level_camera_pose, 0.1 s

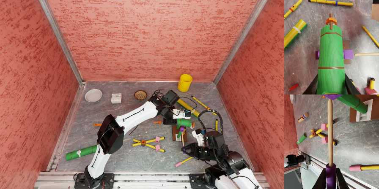R 230 762 243, -66 67 33, 70 71 -6, 14. L 199 727 396, 56 83 3, -11 11 -99, 38. Camera 883, 1 77 63, 100 -1 0
R558691311434567533570571494014 L550682349556583503489511401038

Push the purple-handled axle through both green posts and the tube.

R557691311434567533570571494000 L550683349555583502489510401000
